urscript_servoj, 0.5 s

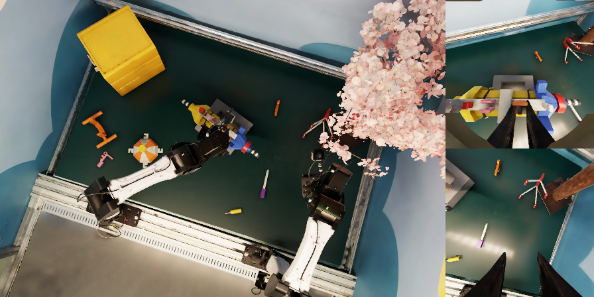R joints -8 82 82 -66 -5 -29, 327 -335 217, 42 4 -91, 35 -93 13, 48. L joints -44 104 87 -30 -17 -20, 388 -5 190, 67 -24 -70, -32 -95 2, 18. Camera 173 -67 1404, 12 4 -99, 30 -95 0
servoj([-0.1357, 1.4265, 1.4382, -1.1598, -0.0878, -0.4995]) # right
rq_move(120) # right
servoj([-0.7686, 1.8093, 1.5269, -0.5282, -0.2955, -0.3465]) # left
rq_move(204) # left

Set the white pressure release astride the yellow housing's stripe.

rq_move(118) # right
servoj([-0.7688, 1.8142, 1.5338, -0.5392, -0.2957, -0.3442]) # left
rq_move(144) # left
